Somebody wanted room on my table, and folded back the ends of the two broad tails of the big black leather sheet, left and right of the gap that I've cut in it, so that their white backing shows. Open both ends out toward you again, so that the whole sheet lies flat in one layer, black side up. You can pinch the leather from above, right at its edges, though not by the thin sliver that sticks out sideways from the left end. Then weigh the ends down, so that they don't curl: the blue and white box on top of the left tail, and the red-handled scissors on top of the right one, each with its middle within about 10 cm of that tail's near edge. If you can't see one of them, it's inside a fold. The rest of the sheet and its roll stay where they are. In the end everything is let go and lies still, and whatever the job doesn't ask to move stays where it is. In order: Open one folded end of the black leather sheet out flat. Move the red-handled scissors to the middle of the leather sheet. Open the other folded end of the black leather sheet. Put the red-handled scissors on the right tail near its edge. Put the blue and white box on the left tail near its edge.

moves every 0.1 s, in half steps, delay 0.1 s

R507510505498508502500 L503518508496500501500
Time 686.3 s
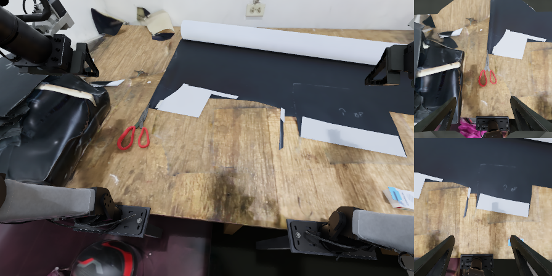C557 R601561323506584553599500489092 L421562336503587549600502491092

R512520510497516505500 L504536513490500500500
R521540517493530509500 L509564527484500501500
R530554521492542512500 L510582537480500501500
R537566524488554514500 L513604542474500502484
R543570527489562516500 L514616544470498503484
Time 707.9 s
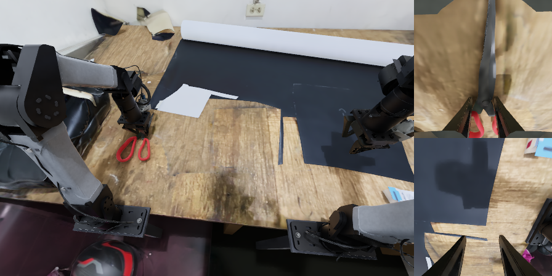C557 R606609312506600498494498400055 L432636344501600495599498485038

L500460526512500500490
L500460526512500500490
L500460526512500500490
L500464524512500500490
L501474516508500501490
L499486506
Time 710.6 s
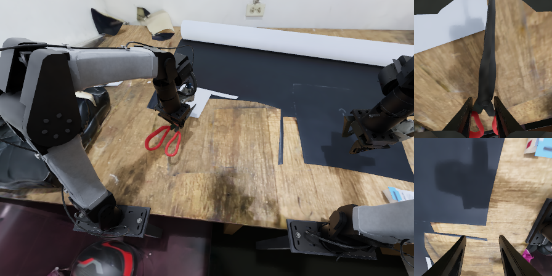C557 R606609312506600498494498400055 L473620342503600502584499447038

L561522487494512503490
L568522484495514505490
L584524483495520505490
L564526483495516505490
L560528484495514505490
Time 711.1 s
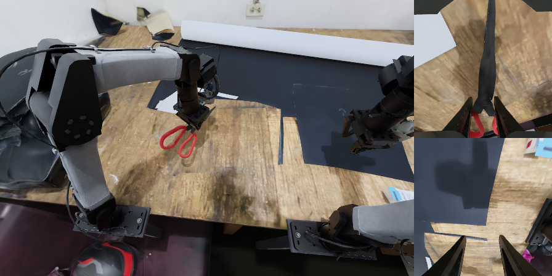C557 R606609312506600498494498400055 L489620339503600502575499434038

L566528482493516505490
L584528483495520505490
L566530482495516505490
L564534481495518505490
L566536482495518507490
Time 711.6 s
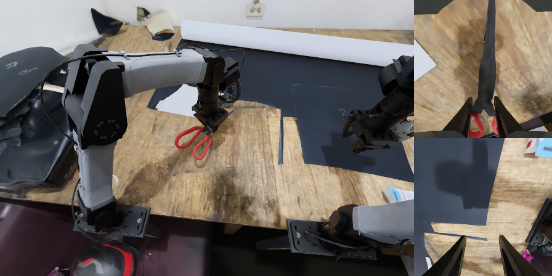C557 R606609312506600498494498400055 L502620338503600501568499427038

L582540482495524505490
L561538479495520505490
L555546480495520507490
L552548485495518507490
L556552486497518505490
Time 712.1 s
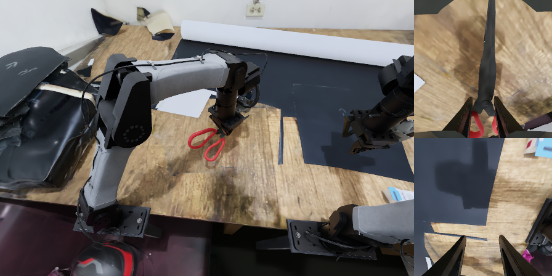C557 R606609312506600498494498400055 L515622337503600501559499419038

L547558480495516507490
L533558482495514507490
L526554485495510507490
L518550489497508507490
L514548489497506505490
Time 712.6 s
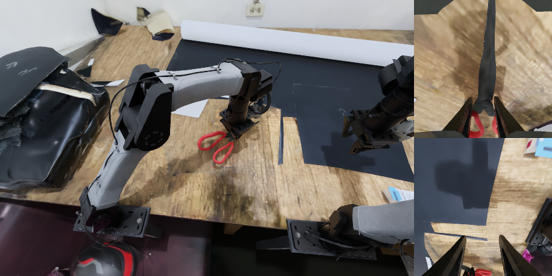C557 R606609312506600498494498400055 L522627335502600500554499416038

L510548488497506505490
L506550489497506505490
L504554489495506507490
L499560484493504509490
L497562484493504509490
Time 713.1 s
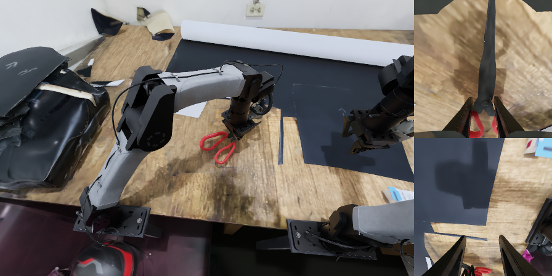C557 R606609312506600498494498400055 L523629336504600501552499415038

L497556484495504509490
L495552483493504509490
L492552479493504509490
L495550481493504509490
L493550481493504509490
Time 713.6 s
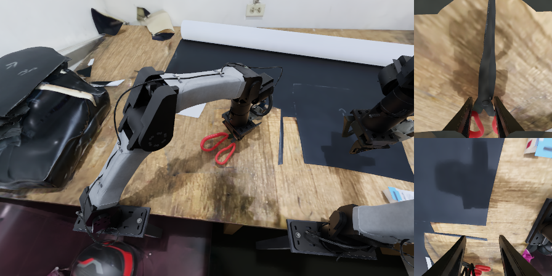C557 R606609312506600498494498400055 L524630336504600501552499415038

L495546481493504509490
L495542483493504509490
L496530489495502507490
L497512496
hold
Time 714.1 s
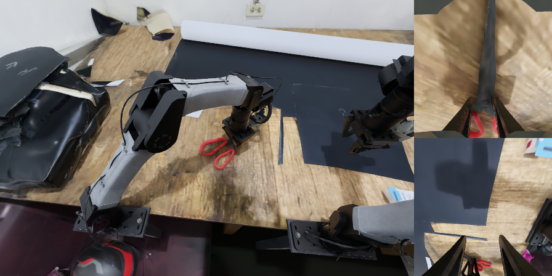C557 R606609312506600498494498400055 L523636333499600498551499414038

hold
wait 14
L502498500502500498522
L502498500502500498522
L500498500500500500519
hold
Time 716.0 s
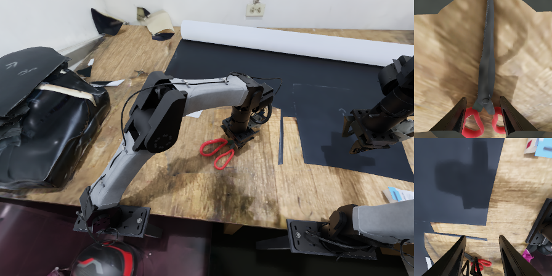C557 R606609312506600497494498400055 L523636333499600498551499414058

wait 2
L500482500504504499500
L500466500506510501500
R483502505500496500500 L494448513511518502500
R465504510500494500500 L492432526516524499500
R438508517500488500500 L485426551524532498500
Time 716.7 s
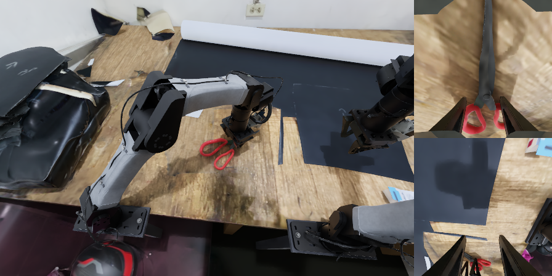C557 R603610313506600497498497400055 L522633334498600500545501411058

R422510520500488500500 L470428570526536500500
R403512527502486500500 L452450600527538501500
R392514533502484500500 L436470621525540506500
R384518534500484500500 L428484632525542506487
R382522535498486500500 L425492629524544508487
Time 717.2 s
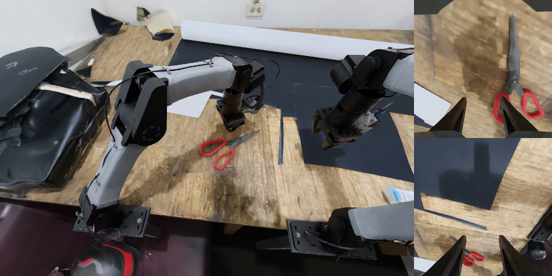C557 R582612317506600498517497401055 L515625353502599515526514405052

R381518541500486500500 L425496620524546510480
R379510549504486501500 L424500615522546512486
R377508554506486501500 L424502613521548515487
R375510552504484501500 L424506613518546513493
R375510552504484501500 L426510614518546513500
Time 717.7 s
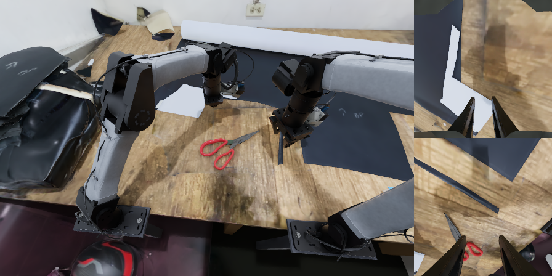C557 R559616322508600498533495406055 L502624376506595530505530405028

R375512550505484503500 L431516619518546513500
R384510546505484503500 L440526610516544511500
R394510543503486504500 L448538596510542512500
R415508537502490502500 L462538574506538509500
R430508530502492502500 L476534561505532507500
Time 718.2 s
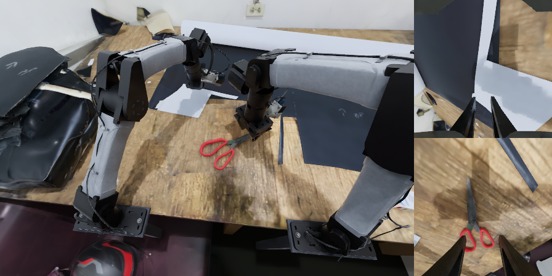C557 R533619331507600501549498413055 L486622402509590543480544412027

R459506519 L492530534501524504500
R476502516 L503528516498516502500
R488500514 L507530505496510501500
R490502512 L507530503496504499500
R492502512 L505532503
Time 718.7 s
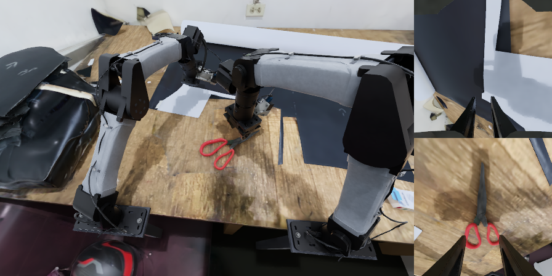C557 R529619332506600502551498414055 L485622406511589544471546416027

R492504512 L504532501
R493502507 L502528502
R497502505 L500516502
L500504502
L498498502
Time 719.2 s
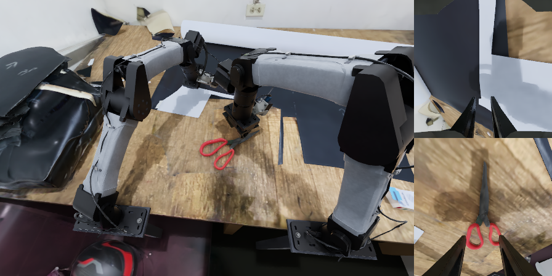C557 R528620333506600502550498413055 L486627406512590542470543415027

L498496502
L498498500
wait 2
R502514500 L500504510
R504530497 L499512520
R509552492 L497524527
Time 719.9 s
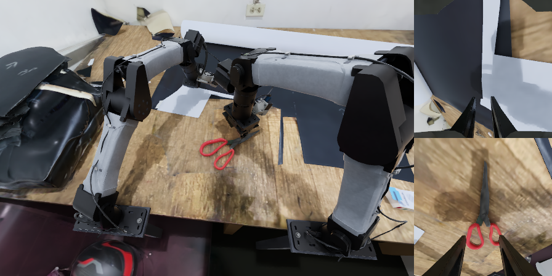C557 R527620334505600503550500413055 L486625408513589545471546416027

R516566485495498497500 L494538521
R517562483493498495500 L495540515494498503500
R516554485493498497500 L499534506
R514546487495498497500 L500526500
R514542487495498497500 L500522498
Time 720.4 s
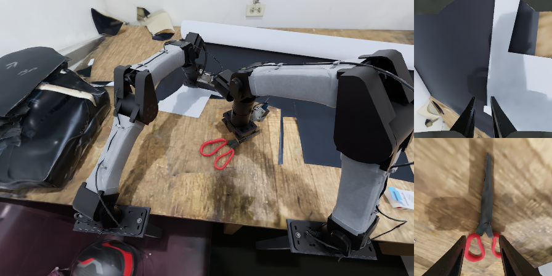C557 R527629334505600503550500413055 L485631412512589544472545415027

R514536487495498497500 L500522498
R514534487495498497500 L499526496
R514532489 L499532492494500503500
R514532489 L498536490494500503500
R514532487495498497500 L496536490492500503500
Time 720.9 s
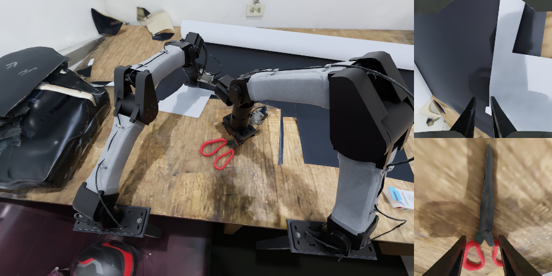C557 R527633334505600503550500413055 L486630414513588546473548416027

R514530487495498497500 L496536487490500504500
R514524487 L496530487492500503500
R514520489 L496524489494500503500
R512516490 L496522489494500503500
R512516490 L496518489494500503500
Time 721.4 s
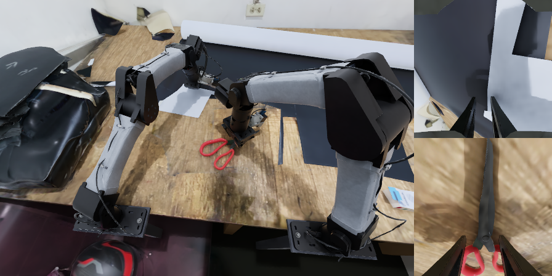C557 R528635334506600503550499413055 L486634413512589544472546416027

R512516490 L499512492
R512514490 L499512492
R511512492 L499510492
R507506495 L499508494
R504504497 L499506494
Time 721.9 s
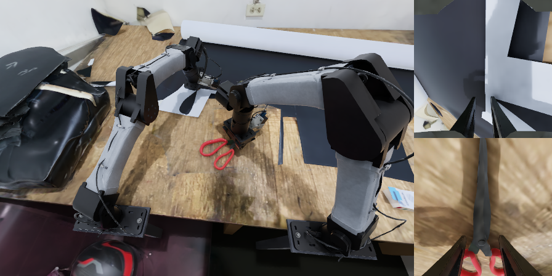C557 R529637332507600501551498414055 L486634413512589544472545415027

L499506496
L499506494
L499506496
R502502498500500500460 L498508490
R502502498500500500460 L496512487
R505502495498500498464 L496512487496500503492
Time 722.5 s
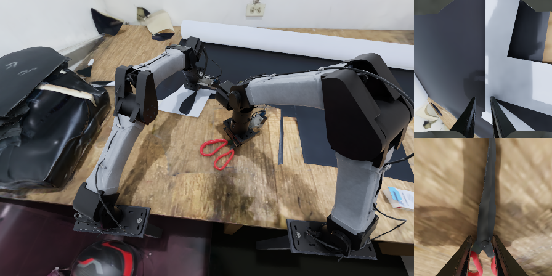C557 R528637333506600502551499414037 L485634413512589545472546416026

R505502493498500498464 L494514487496500503492
R503502495498500500464 L497510492498500500491
R503502495 L497510492496500503495
R503502495 L497508494
R503502495 L500506498
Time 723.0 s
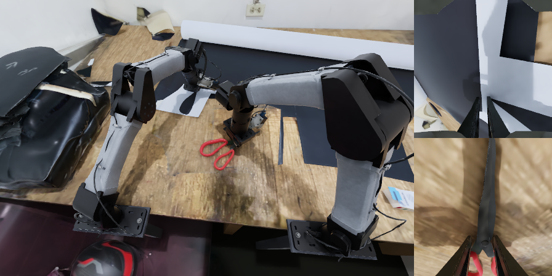C557 R528637333506600502551499414037 L485635411512589544472545415014

R503502495 L500506498
R503502495 L498506498
R503502495 L498506498498500500486
R503502495 L498506500500500500486
R503502495 L500506500500500500492
R503502495 L502506498498500500492
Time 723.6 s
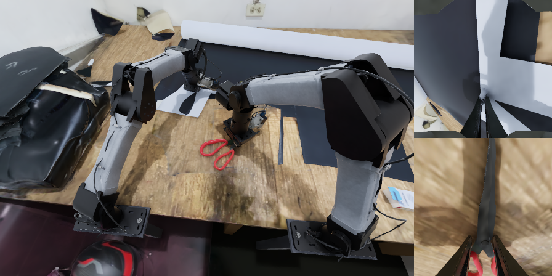C557 R528637333506600502551499414037 L485635411512589544472545415008

R503502495 L500504498498500500492
R503502495
R503502495
R503502495
R503502495
R503502495
R503502495
R503502495
R503502495
R505486495 L502480498502500500492
R507470495 L501458496
R523450494498506500490 L496422490506500499492
R539430493500510500490 L495384485511500496492
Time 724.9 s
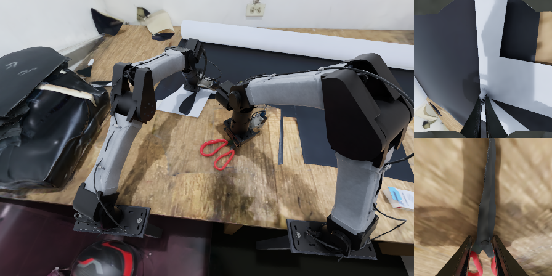C557 R529637332507600501551497414037 L485635411512589544472545415008

R555420503505516503490 L491364473513500496492
R563414511514520508490 L490358463513500496492
R559416514516520509490 L491384459510500496492
R565428509514520508490 L492406457507496495492
R568440508514522508490 L492412457509494492492
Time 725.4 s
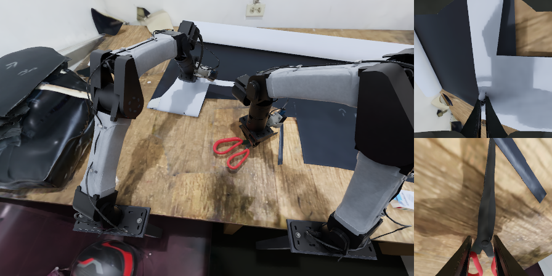C557 R542629329510599496541492409037 L483616406513586549469550419008

R576446505511522506490 L492410453509492492492
R556450507513516506490 L495428462507492493492
R555450511513516506490 L495434458507492491492
R563452511513518506490 L495434448508492488492
R577454511513522506490 L493426436508492488492
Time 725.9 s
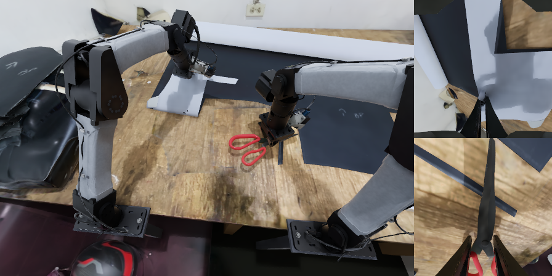C557 R558626327509599494527492404037 L480605398512584553468554422008

R559456510513516506490 L497440450506492489492
R557458512513514506490 L499450447506492487492
R563460513513516506490 L500452441505492485492
R580460515513520504490 L496446428505492485492
R559460514513516504490 L500456441503492483492
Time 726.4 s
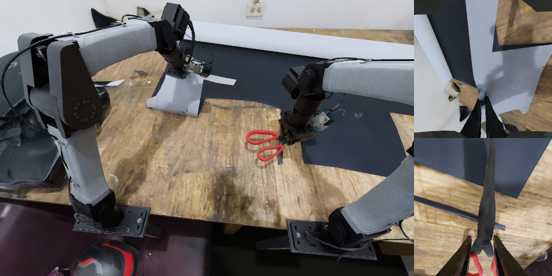C557 R572624327508599494515493401037 L477597389511582557467557424008

R557462512513514504490 L502466441505492481492
R565464511513516504490 L501472435505492481492
R581464510513520504490 L498470419505494481492
R559464512513514502490 L503474437502494479492
R558466506513514502490 L504484438502494479492
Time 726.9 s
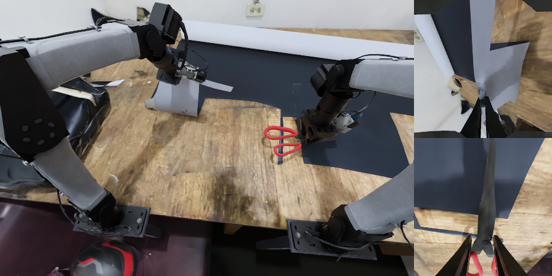C557 R587624327507599493501493400037 L473592376511579560467560427008

R566466505513516502490 L504492432502494479492
R582468502514520502490 L502494416502496479492
R562468504514514502490 L505494434501496480492
R559470500514514500490 L507502434499498480492
R564472497514516500490 L507512426499500482492
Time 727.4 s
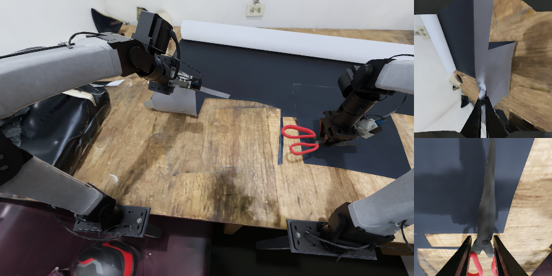C557 R602624324506599491489492401037 L469590365511574566471566431008

R580474492514520500490 L505518410499502482492
R560472498514514498490 L509520423495504485492
R560478498514512498490 L511532421494508487492
R566482497514514498490 L507536426497506484492
R584488492512520498490 L497534425501500484492
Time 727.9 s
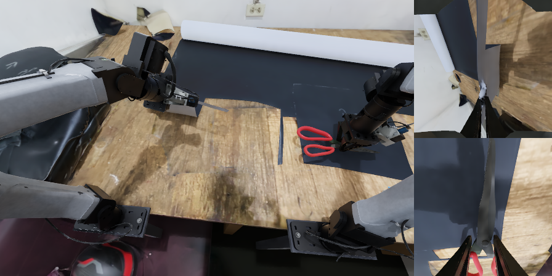C557 R615624319504600492476493403037 L468596350514574566470567432008

R559486498510514498490 L500516451502498486492
R550498506510510498490 L496522456504496487492
R550504510512510498490 L496530452506496487492
R558510506510514498490 L492540444504496489492
R545514502508510499490 L493544450504496489492
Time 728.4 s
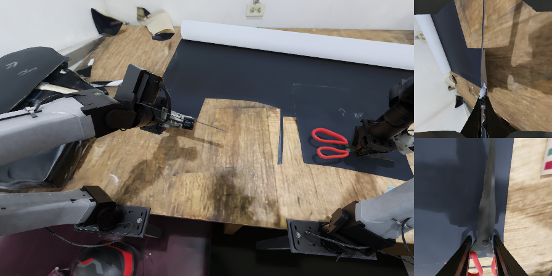C557 R627627316504600492466494406037 L465605337515574566472567431008

R532518509508508499490 L497544458508496488492
R524516510508506499490 L497544460506498489493
R518514509506504499490 L500544467506498489493
R512510510506502499490 L504536479508498486493
R510504512508502499490 L507526484510498486493
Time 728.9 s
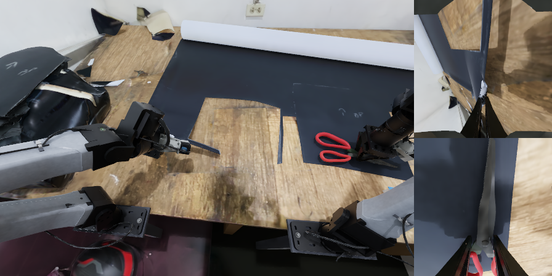C557 R630634315504600492464494407037 L461619328514574566473567430008

R510502512508502499490 L510518488508500488493
R510498512508502499490 L513506494508502490493
R510494512506502499490 L513506494505504491492
R510492512506502499490 L511510492505504491493
R510492512508502499490 L511510492503504493493
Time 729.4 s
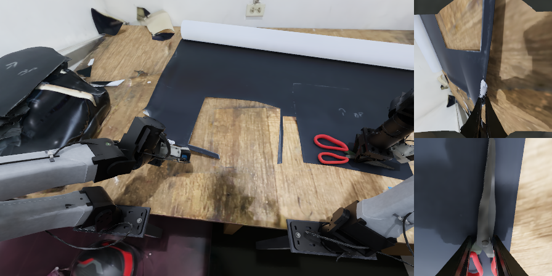C557 R630636315504600492464494407037 L461624326515572568476570432008

R510492512508502499490 L511512492501504494493
R510494512508504499490 L510514490501504496493
R508494513506504499490 L510514490501506496493
R508494513506504499490 L508514490499506496493
R510494512506504499490 L510510490499506496493
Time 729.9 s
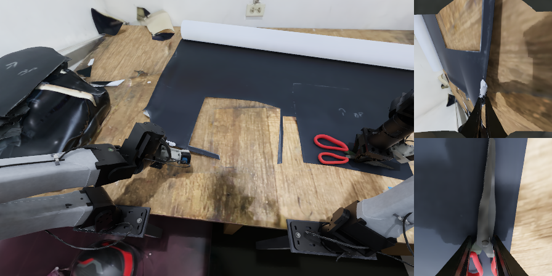C557 R630636315504600493465495407037 L461626326515570570477571434008

R510494512506504499490 L511506492499506496493
R508494513506504499490 L511506492499506496493
R508494513506504499490 L511504492499506496493
R508494513506504499490 L511502492497506496493
R508494511506504497490 L509502492497506496493
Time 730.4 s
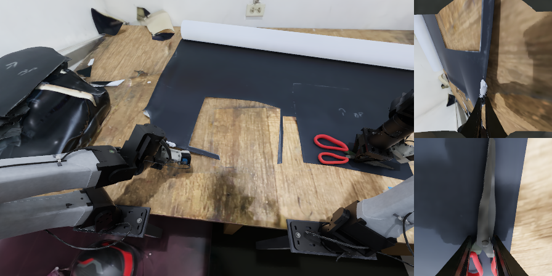C557 R630636315504600493464495407037 L461627326515570570477572434008

R508494511506502497490 L509502492497506496493
R508494511 L509504492497506496493
R503494504 L509506492497504496493
R500494502 L507506493495504497493
R500494502 L507504495
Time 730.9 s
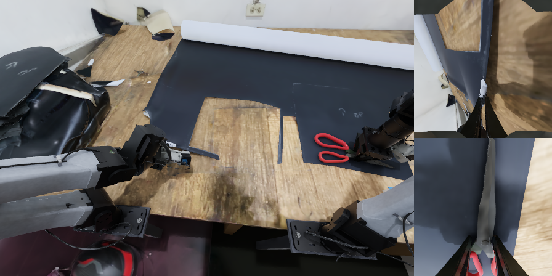C557 R631636316505600495463497407037 L461627325516570570477572434008

R502494502 L507502495
R503494504 L508502497
R503494504 L506500497
R503494504 L504500499
R502496502
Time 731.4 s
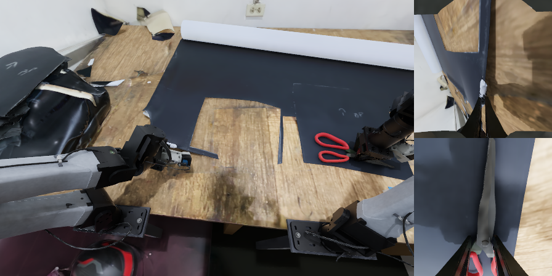C557 R631636316505600496463498407037 L462628325518571569477571433008

R502496502 L500496502
R502496502 L500496502
R500496502 L499494504
L499494504
L499494504
L499494504
L499494504
L499494504
L499494504
L499494504
R500498500500500500522 L499494504504498501529
